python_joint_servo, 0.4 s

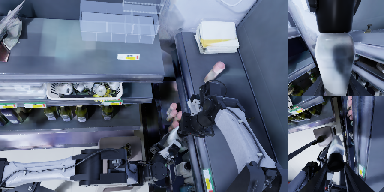R joints 12 103 77 -62 -5 3, 325 -222 86, 1 11 -99, 15 -98 -10, 40. L joints -71 164 95 66 -53 3, 318 -206 -27, 95 -32 -4, -32 -94 -13, 42. Camera 4 0 828, 48 -4 -88, 25 -95 18
right.servo_j([0.206, 1.799, 1.352, -1.077, -0.087, 0.060])
right.gripper.move(0.040)
left.servo_j([-1.243, 2.868, 1.657, 1.147, -0.926, 0.058])
left.gripper.move(0.042)

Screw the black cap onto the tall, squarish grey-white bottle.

right.servo_j([0.204, 1.813, 1.354, -1.082, -0.100, 0.958])
right.gripper.move(0.034)
left.servo_j([-1.240, 2.877, 1.646, 1.187, -0.915, 0.052])
left.gripper.move(0.000)
